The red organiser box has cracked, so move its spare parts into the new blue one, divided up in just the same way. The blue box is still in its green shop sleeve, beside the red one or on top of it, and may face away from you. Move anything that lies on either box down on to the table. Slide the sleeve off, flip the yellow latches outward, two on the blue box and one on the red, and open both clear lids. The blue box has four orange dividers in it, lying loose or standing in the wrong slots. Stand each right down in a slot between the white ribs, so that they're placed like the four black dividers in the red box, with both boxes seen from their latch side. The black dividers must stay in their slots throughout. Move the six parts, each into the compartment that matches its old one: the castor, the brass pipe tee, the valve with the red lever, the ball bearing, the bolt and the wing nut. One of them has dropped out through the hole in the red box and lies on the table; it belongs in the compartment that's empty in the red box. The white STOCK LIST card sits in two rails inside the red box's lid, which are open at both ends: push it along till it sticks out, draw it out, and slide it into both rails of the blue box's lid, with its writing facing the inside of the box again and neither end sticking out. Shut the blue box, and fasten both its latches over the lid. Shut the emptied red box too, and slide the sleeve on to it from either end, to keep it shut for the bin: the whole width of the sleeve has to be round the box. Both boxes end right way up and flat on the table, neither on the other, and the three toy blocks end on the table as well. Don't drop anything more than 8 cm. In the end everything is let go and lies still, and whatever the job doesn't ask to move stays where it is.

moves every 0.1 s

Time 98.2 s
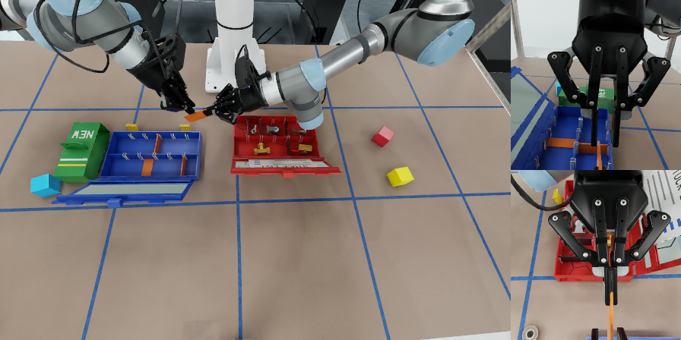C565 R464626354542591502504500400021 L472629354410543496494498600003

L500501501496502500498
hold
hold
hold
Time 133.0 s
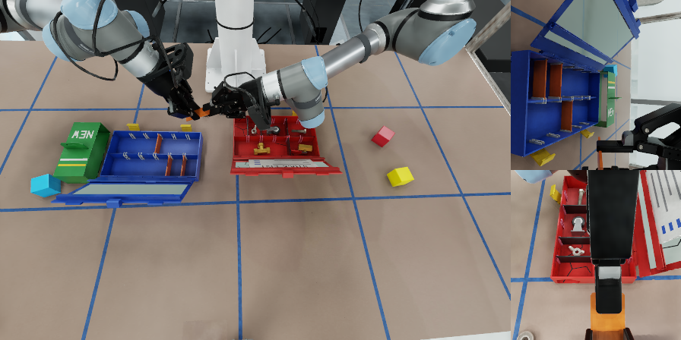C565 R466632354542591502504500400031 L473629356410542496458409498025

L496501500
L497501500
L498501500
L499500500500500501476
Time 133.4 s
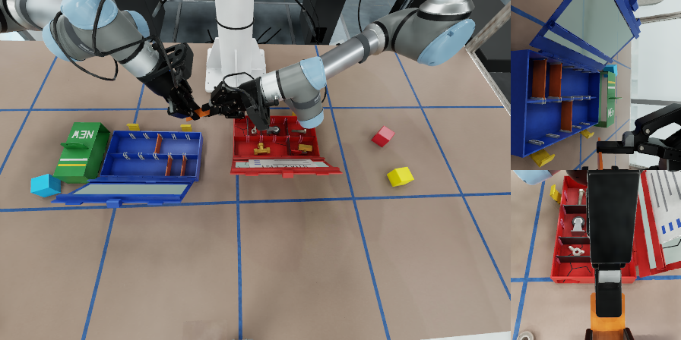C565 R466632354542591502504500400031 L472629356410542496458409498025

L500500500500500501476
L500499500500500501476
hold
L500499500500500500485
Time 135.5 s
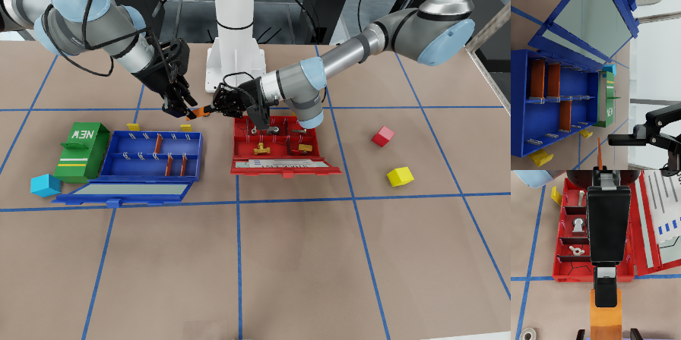C565 R465629354542591502504500400046 L472629356409542496458409498003

R498496501500499500475
R498495501500499500475
R498495500
R498495500500500499488
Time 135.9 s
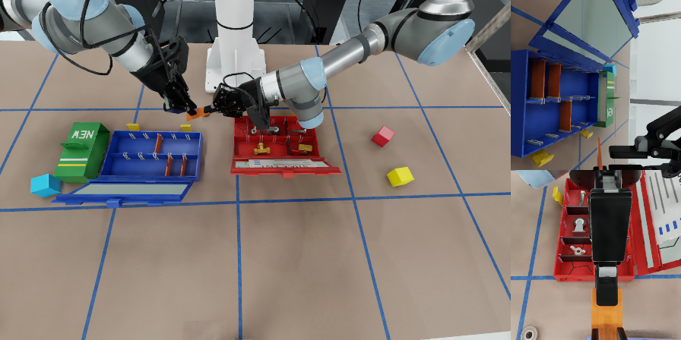C565 R464628354542591502505500400020 L472629356409542496458409498003

R498495500
R498495500
R499495500
R499495500
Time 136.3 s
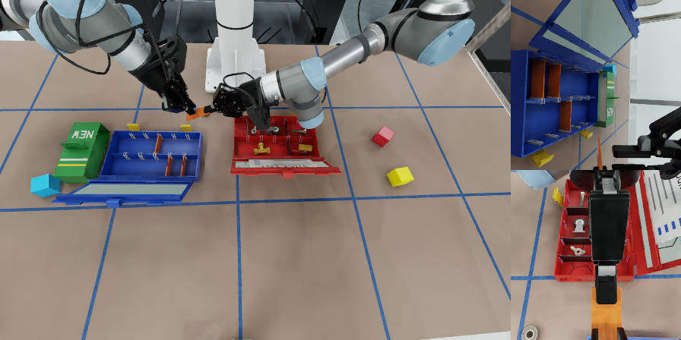C565 R464627354542591502504500400021 L472629356409542496458409498003

R499496500 L500500500483507499498
R500497500 L500500500467515499498
L500500500452522498498
L500500501442527498498
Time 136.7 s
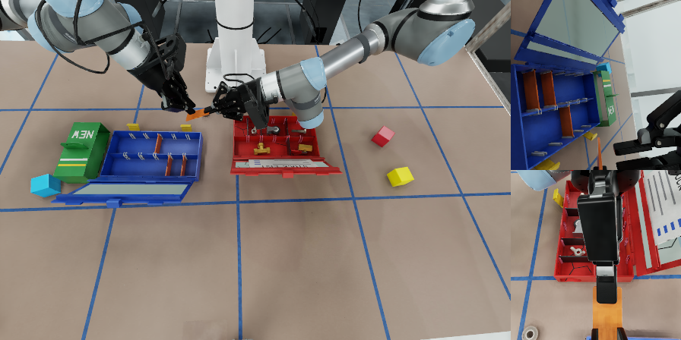C565 R464627354542591502504500400021 L473629355409542496458412522003

L500499501436530497498
L500500501434531497498
L500500501433531497498
L499500501432531497498
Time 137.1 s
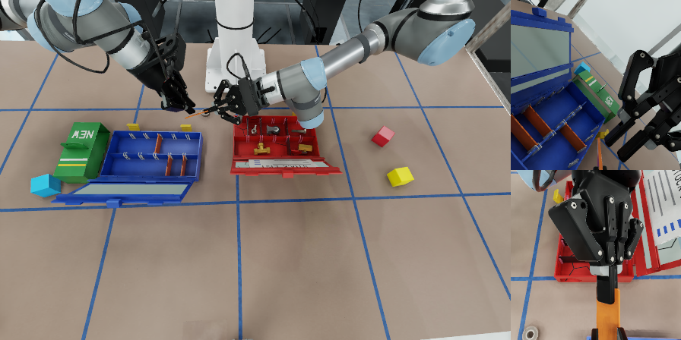C565 R464626354542591502504500400021 L473629355409542496469439573003

L499500501432532497498
L499500502432532497498
L499500502448524498498
L499500502465517499498
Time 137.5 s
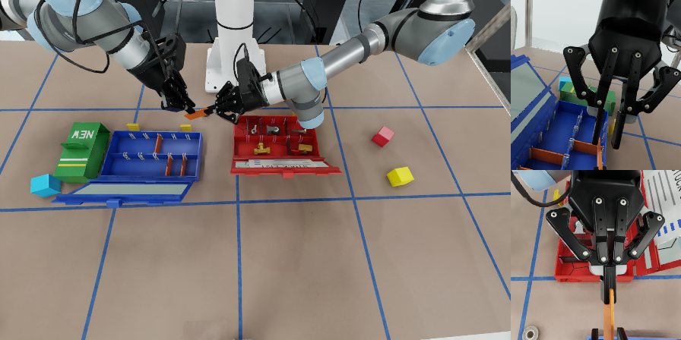C565 R464626354542591502504500400021 L473629355409542496489487599003

L499500502480510499498
L499501502490505500498
L499500502495502500498
hold
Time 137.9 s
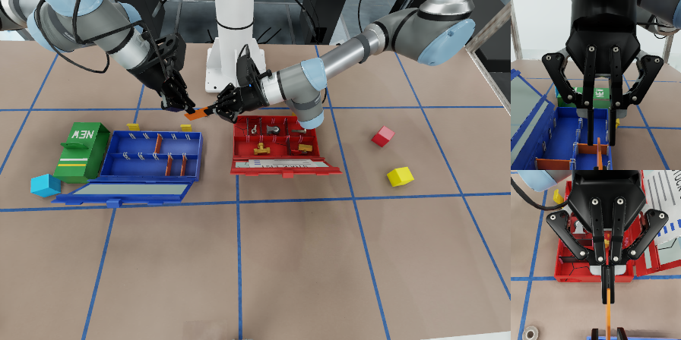C565 R464626354542591502504500400021 L473629355409542496495500600003

hold
hold
hold
hold
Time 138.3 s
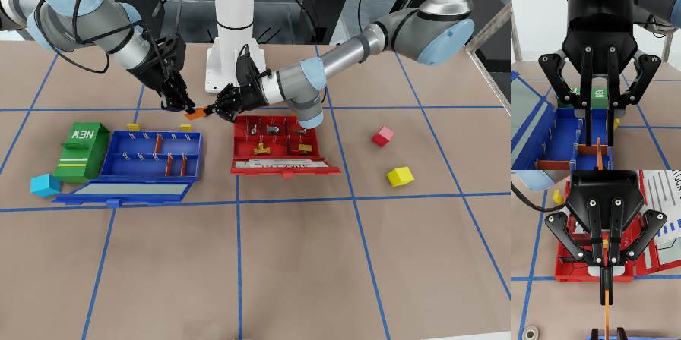C565 R464626354542591502504500400021 L472629356409542496496501600003

hold
R502503500
R503506500
R504509500
R505510500
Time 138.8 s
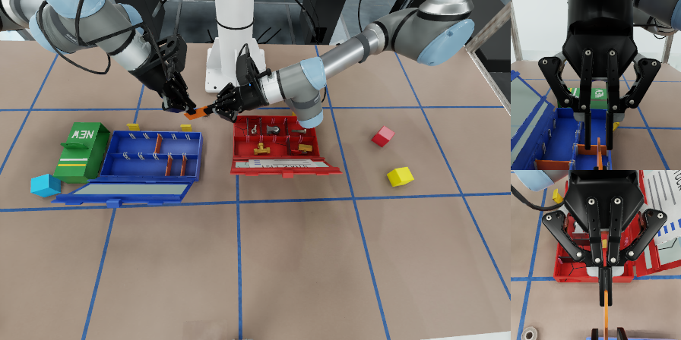C565 R464627354542591502504500400021 L472629356409542496495500600003

R505510500
R505510500
R505509500
R505508500
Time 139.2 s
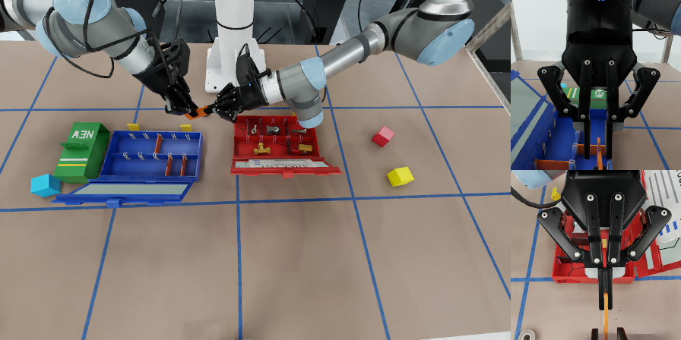C565 R466630354542591502504500400021 L472629356409542496495500600003

R504507501
R504507501
R503506501
R503506500
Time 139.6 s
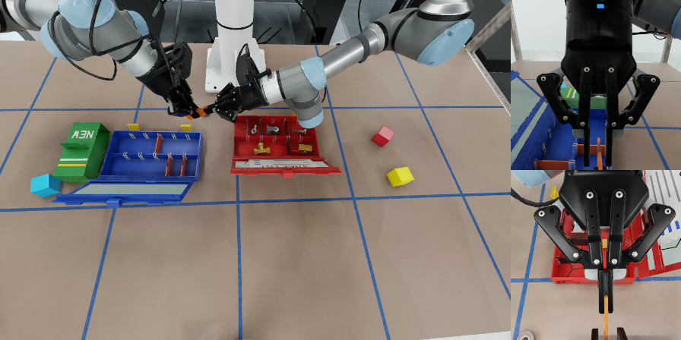C565 R466631354542591502504500400021 L472629356409542496495500600003

R503505500
R502504500
R502504500
R502504501
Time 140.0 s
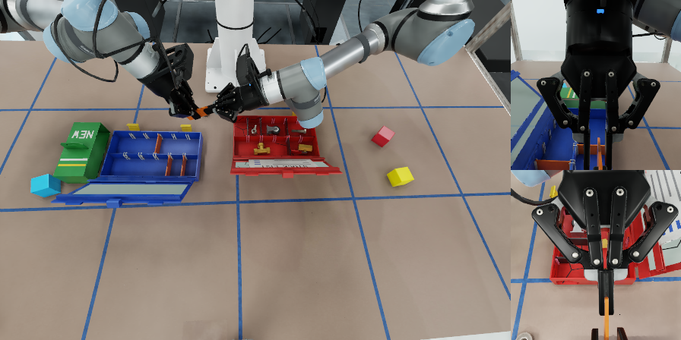C565 R467632354542591502504500400021 L472629355409542496495500600003

R502504501
R502504501
R502504501
R502504501
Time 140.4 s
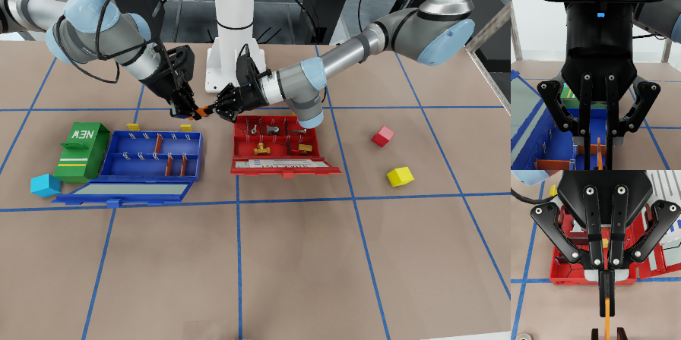C565 R467633354542591502504500400021 L472629355409542496495500600003

R502504500
R502504500
R502503500
R501502501
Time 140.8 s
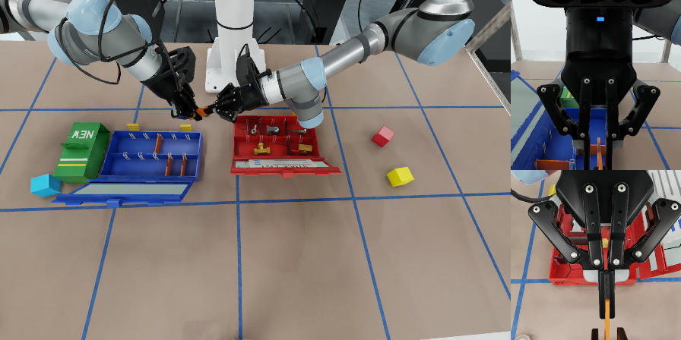C565 R468634354542591502504500400021 L472629355409542496495500600003

hold
R500501501500500501480
R500500500500500501480
R500500500500500501480
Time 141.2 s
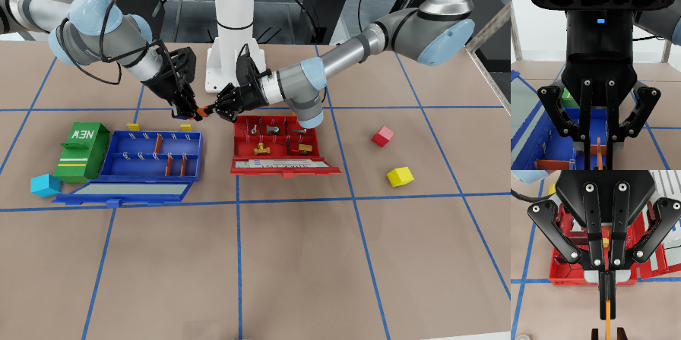C565 R468634354542591502504500400014 L472629355409542496495500600003

hold
R500499500500500500493
hold
hold
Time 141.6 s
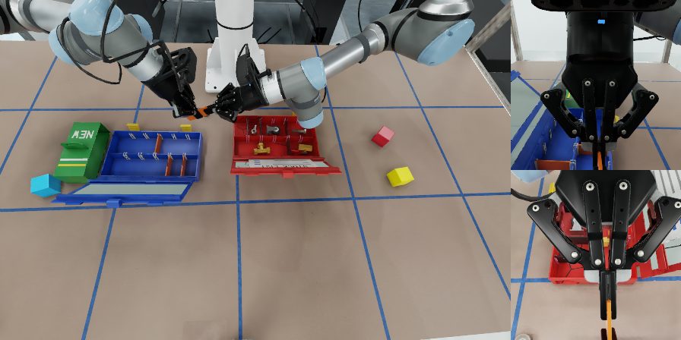C565 R468634354541591502504500400003 L472629355409542495495500600003

hold
L500500500500501500522
L500500500500501500522
L503499500500500500522
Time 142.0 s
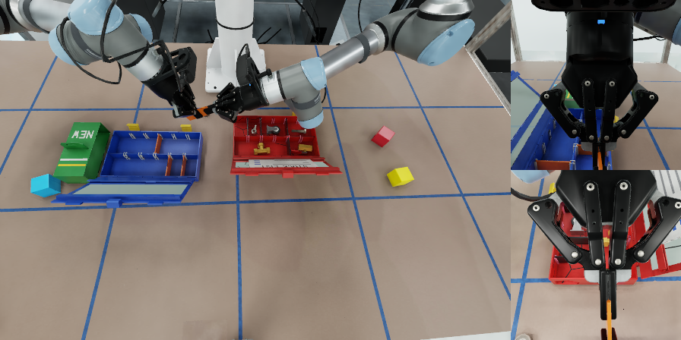C565 R468634354542591502504500400003 L472629355409542496496500600007

L506498500500500500522
L508497499500500500513
L510496499
L511495498
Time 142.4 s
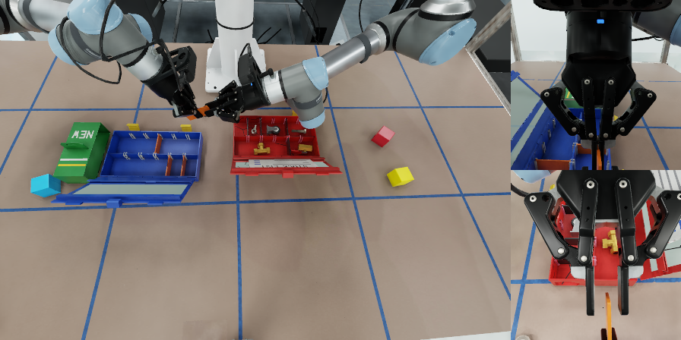C565 R468634354542591502504500400003 L474628356409542496496500600025

L510495499
L509496498
L509496499
L508497499
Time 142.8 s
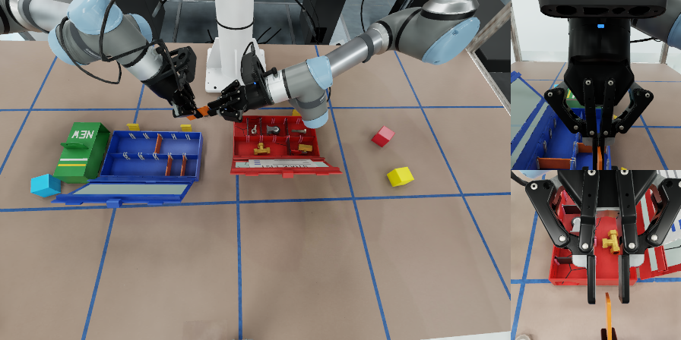C565 R468634354542591502504500400003 L476627355409542496496500600024

L507497499
L507497499
L506498499
L506498498
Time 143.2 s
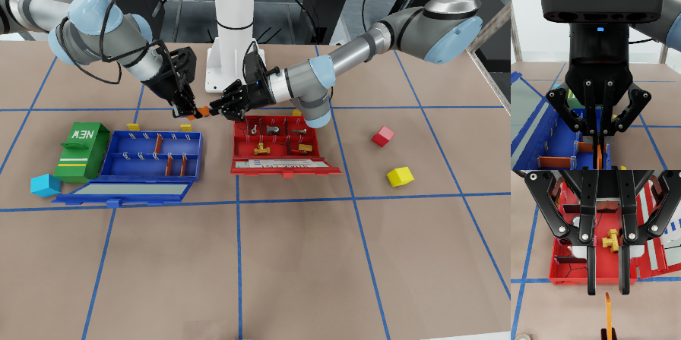C565 R468634354542591502504500400003 L477627355409542496496500600024

L505498498
L505498498
L505498499
L505498499
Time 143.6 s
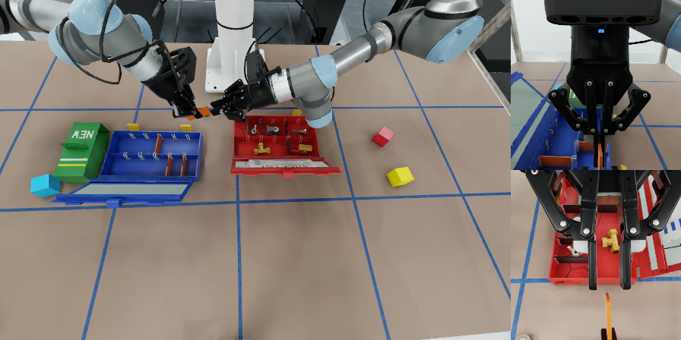C565 R468634354542591502504500400003 L478626355409542496496500600024

L505498499
L505498499
L505498499
L505498499
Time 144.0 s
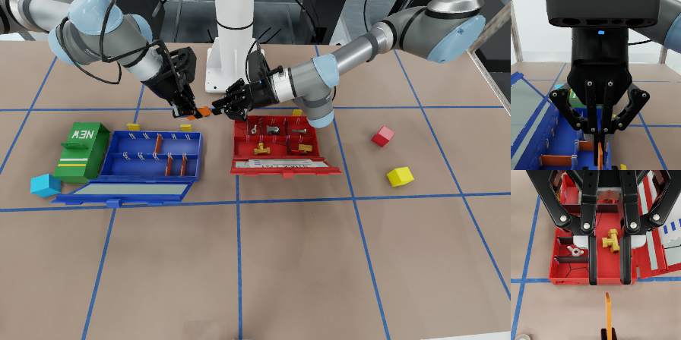C565 R468634354542591502504500400003 L479626355409542496496500600024

L505498499
L504499499
L503499499
L502500499
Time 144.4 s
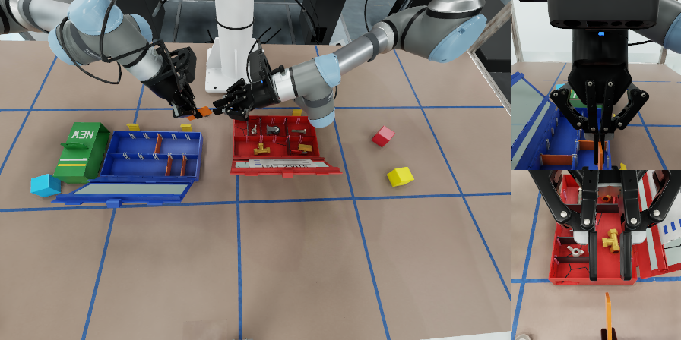C565 R468634354542591502504500400003 L480626355409542496496500600024

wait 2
R498501500500501500497
R494504499502504501497
R486508497504509503497
R477514495506516505497
R467520493508522507497
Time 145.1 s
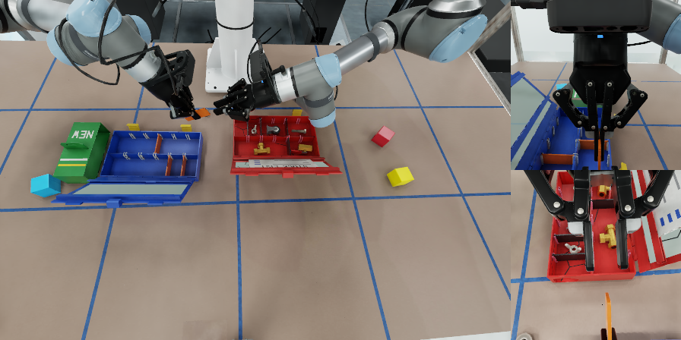C565 R465636354540591502498503400003 L480626355409542496496500600024

R457525491510529509497
R448529490512535510497
R440532489513540512497
R432535489513544513497
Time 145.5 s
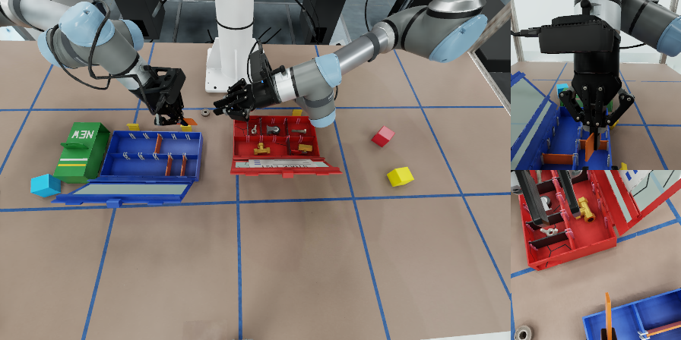C565 R454642351533594501471511405003 L480626355409542496496500600024

R427536490513548514497
R422536491512550514497
R419536492511552514497
R417534494510553514497
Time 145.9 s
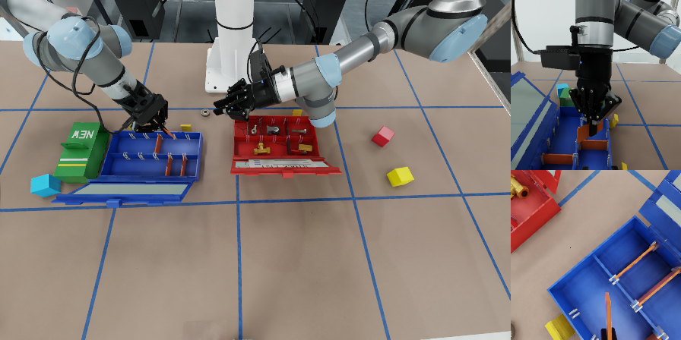C565 R436651349522598499435514426003 L480626355409542496496500600024

R417532495509552514497
R419529497508551513497
R423526498506548513497
R428523500505545512497
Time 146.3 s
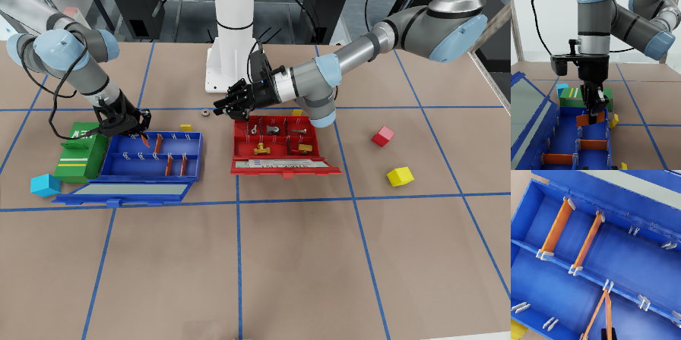C565 R417658349511599499409510460003 L480626355409542496496500600024

R435519501504540511497
R443516501503534509497
R453512501502528508497
R465509501501520506497
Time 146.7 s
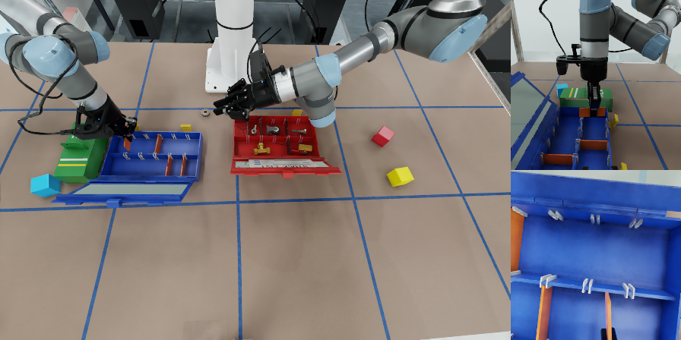C565 R404662349503600500401503489003 L480625355409542496496500600024

R477506501500513504497
R486503501500508502497
R492502500500504501497
R496501500
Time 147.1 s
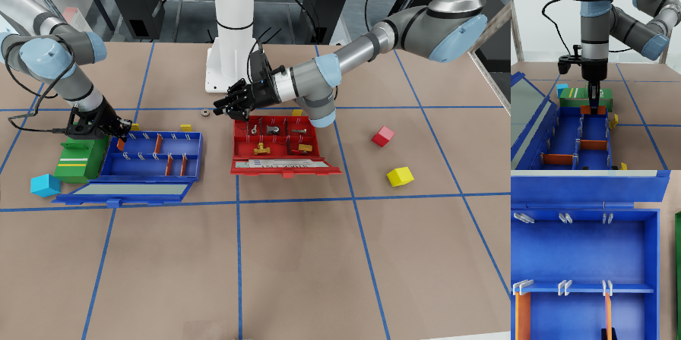C565 R400663349500600500400500497003 L480625355409542496496500600024

hold
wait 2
R499502501501502500497
R500505503
R501506504502503500497
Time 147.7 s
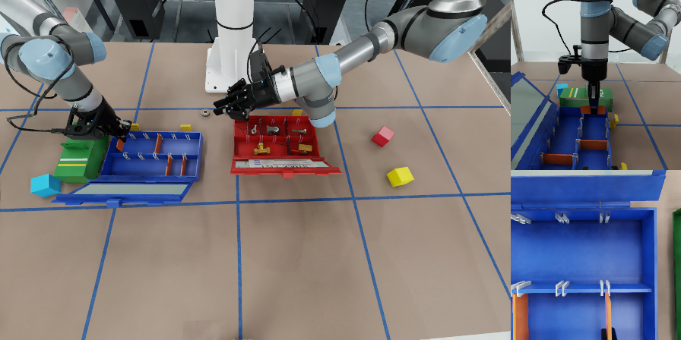C565 R399663349500600500400500499003 L480626355409542496496500600024

R501507503
R501508503
R502508502
R502507502
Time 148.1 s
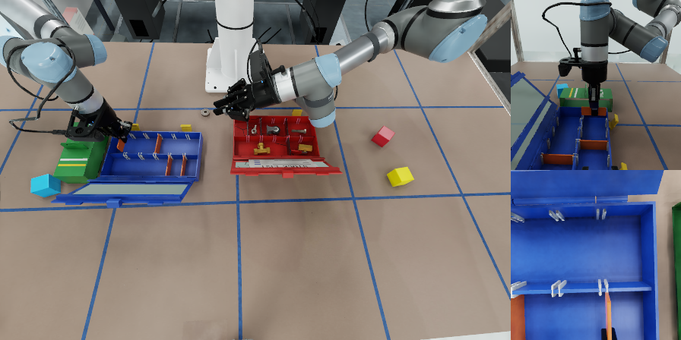C565 R399665350500600502400500501003 L480625355409542496496500600024

R502506501
R502504502
R502503502
R502503502
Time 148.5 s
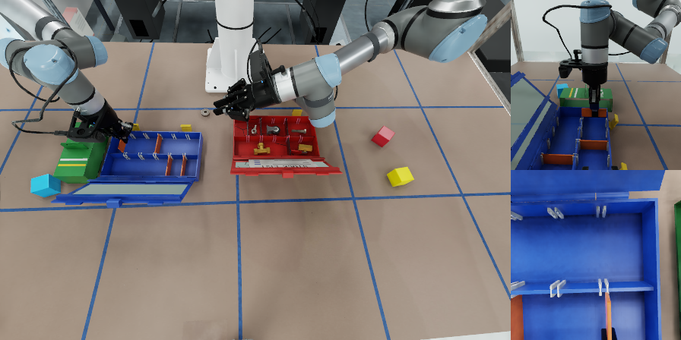C565 R399666350500600502400500501003 L480625355409542496496500600024

R502503503
R502502503
R501502502
R501502502
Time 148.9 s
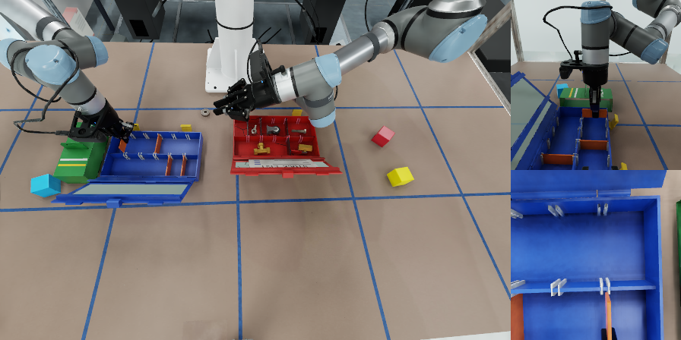C565 R399667350500600502400500501003 L480626355409542496496500600024

R501502501
R501503501
R501503501
R501503501
R501503501
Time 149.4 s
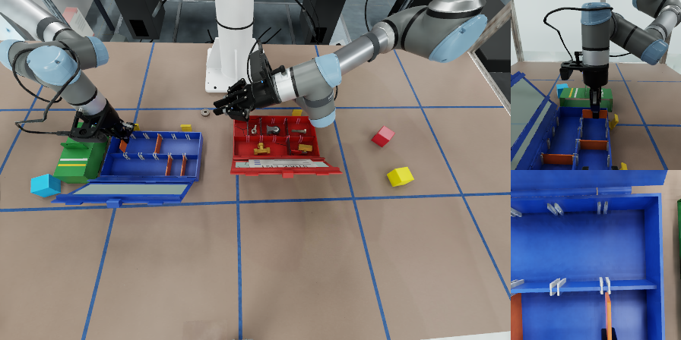C565 R399667351500600502400500501003 L480626355409542496496500600024

R501503500
R501503500
R501503500
R501503500
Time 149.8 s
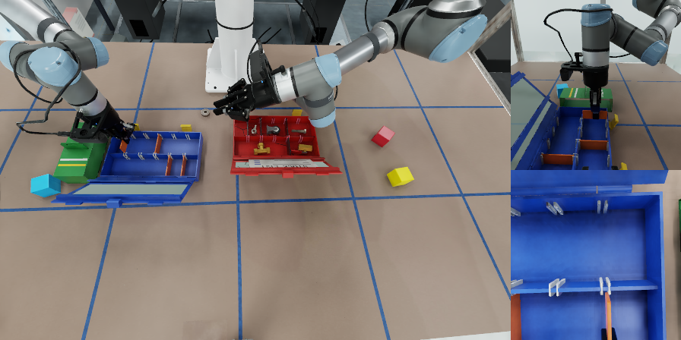C565 R399668351500600502400500501003 L480626355409542496496500600024

R501503500
R501503500
R501504500
R501504500
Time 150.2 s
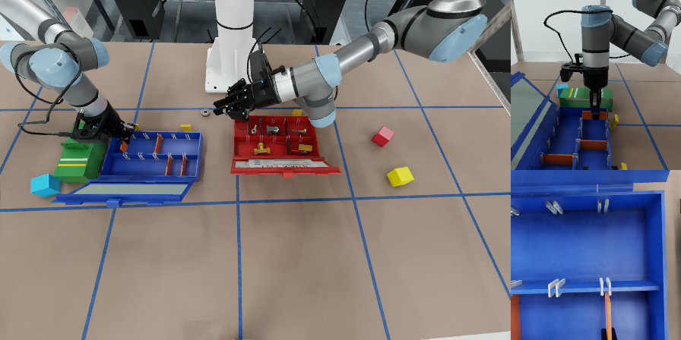C565 R399669351501600502400501501003 L480626355409542496496500600024

R501503500
hold
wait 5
R500503500
R500506500
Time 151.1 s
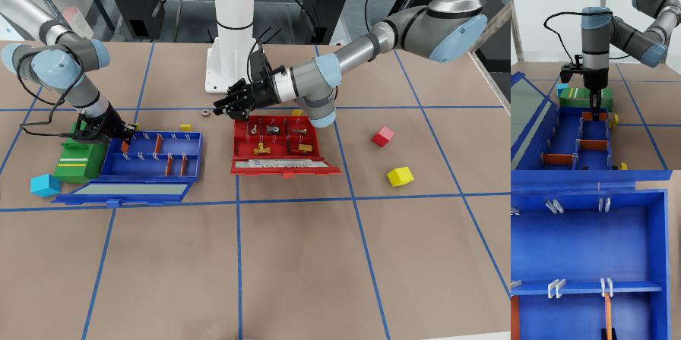C565 R399670351500600502400500501003 L480626355409542496496500600024

R500509500
R500511500
R500512500
R500512500
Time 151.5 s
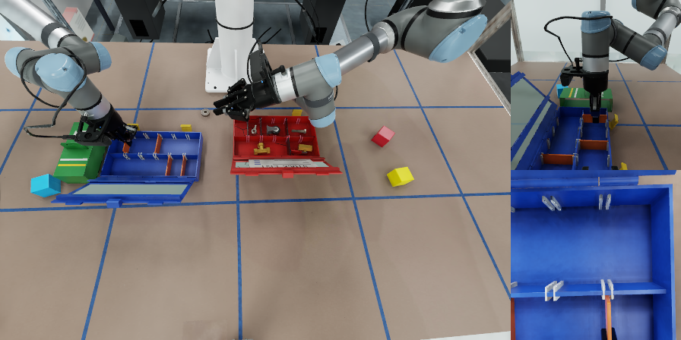C565 R399672351500600502400500500003 L480626355409542496496500600024

R500511500
R500509500
R500507500
R500506500
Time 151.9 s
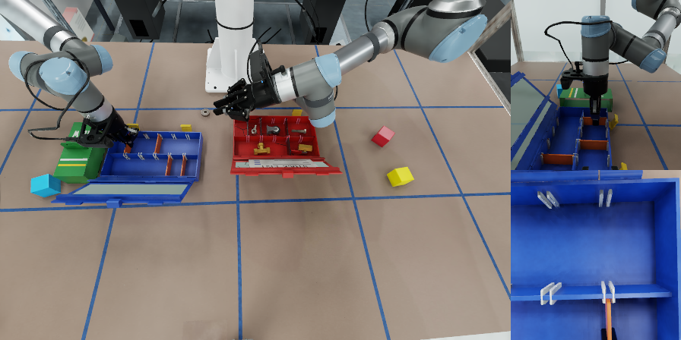C565 R399674351500600502400500500003 L480626355409542496496500600024

R500504500
R500503500
hold
hold
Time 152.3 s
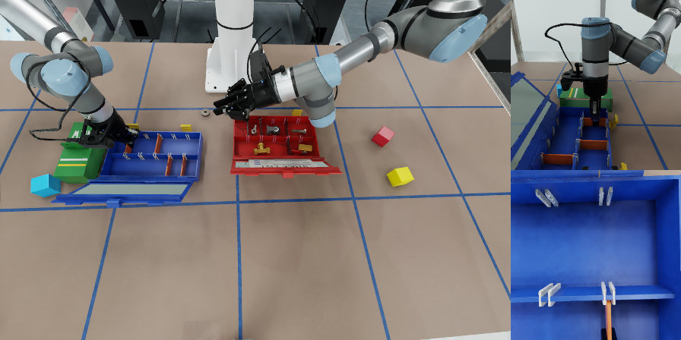C565 R399675351500600502400500500003 L480626355409542496496500600024

R500500500500500500516
R500499500500500500516
R500498500500500500516
R500498500500500500516
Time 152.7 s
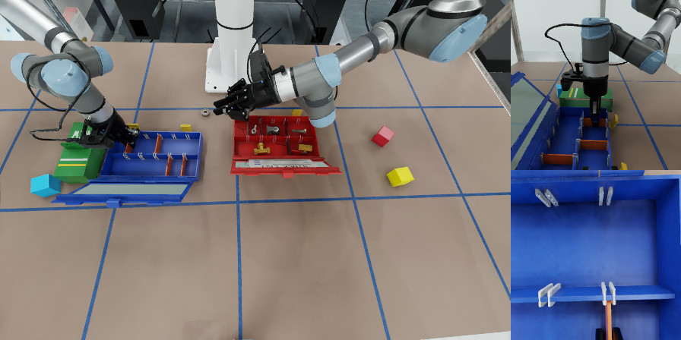C565 R399675351500600502400500500016 L480626355409542496496500600024

R500492500500500500506
R500486500
R499481500
R499477500
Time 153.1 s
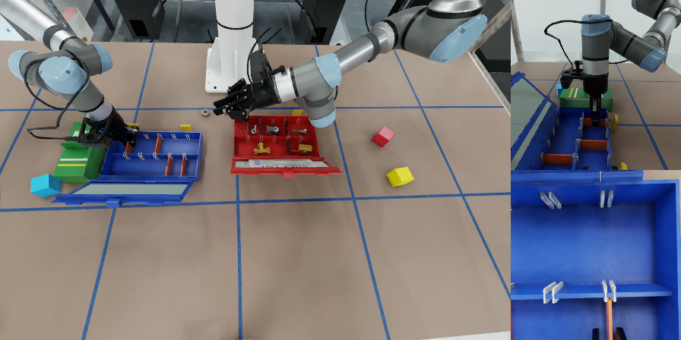C565 R400673351500600502400500500019 L480626355409542496496500600024

R498480500
R499479500
R499479500
R499477499
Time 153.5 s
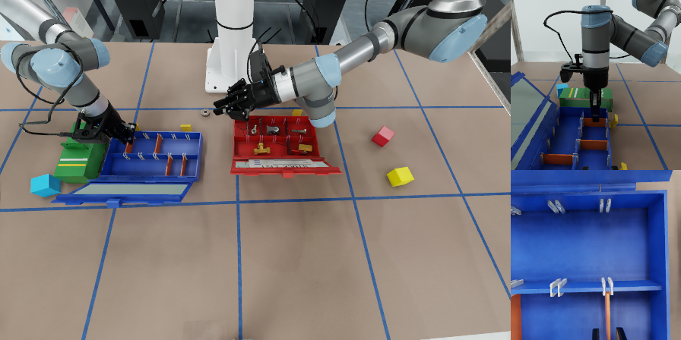C565 R400668351500600502400500500019 L480626355409542496496500600024

R499475499
R499479499
R499485500
R499490500
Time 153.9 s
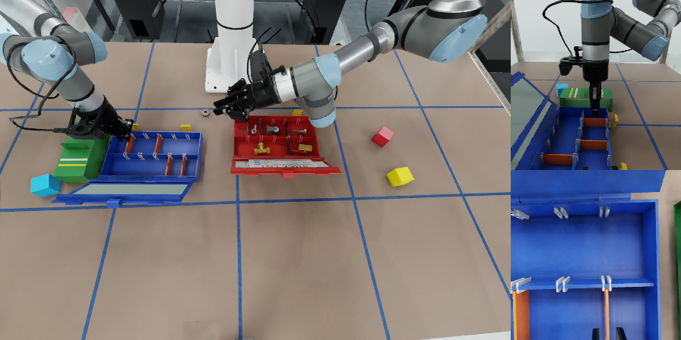C565 R400663351500600502400500500019 L480626355409542496496500600024

R499494500
R499497500
R498498500
R499499500
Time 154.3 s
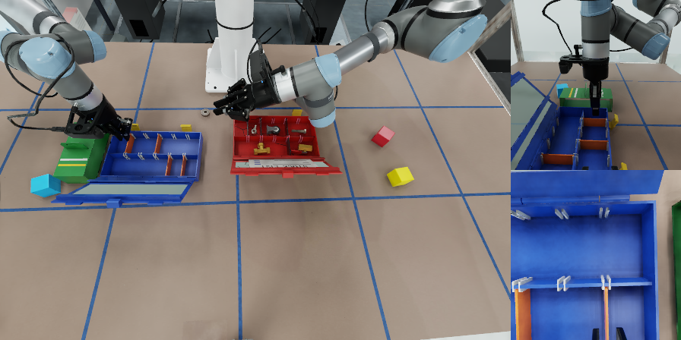C565 R400662351500600502400500500019 L480626355409542496496500600024

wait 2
R510502496
R536507486
R574510474499499500500
R612511465
R599509471
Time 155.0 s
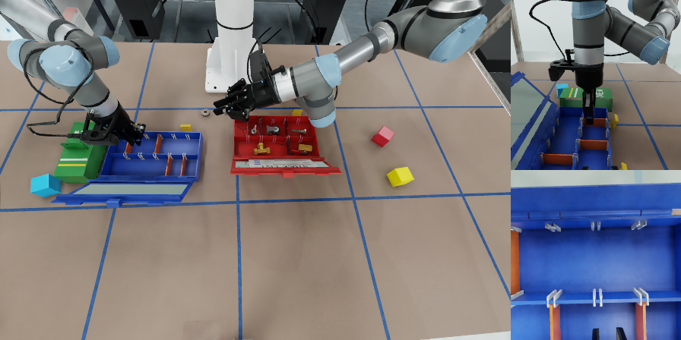C565 R413664345500600501400500500019 L480626355409542496496500600024

R616503471
R617497476499499500500
R605494481
R578494487
